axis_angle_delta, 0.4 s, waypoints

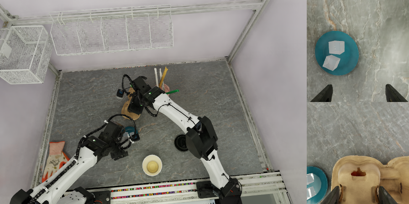R 422 83 109, 19 55 -81, 94 -33 -1, 55. L 227 130 78, 18 -25 -95, -96 -25 -11, 73. Camera 54 -17 895, 43 -2 -90, -9 -100 -2

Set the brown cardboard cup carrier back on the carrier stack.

right position: -0.3 0.1 0.2; rotation: 0.47 0.63 0.62 0.5; gripper: 5.1
left position: 0.0 0.0 0.0
